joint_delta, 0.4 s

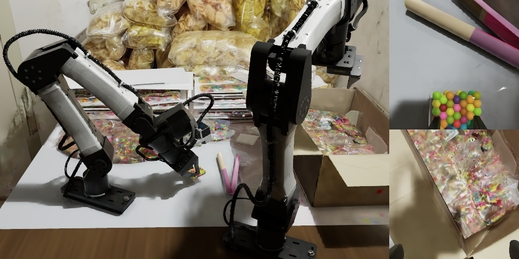R joints -13 76 98 -83 -5 -11, 275 -277 319, 48 -2 -88, -2 -100 2, 94. L joints -61 66 21 -11 -16 -24, 167 28 42, 50 -33 -80, -53 -85 1, 28. Camera -629 -319 642, 81 35 -48, 40 -92 0

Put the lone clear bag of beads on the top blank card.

L663299529271596651494
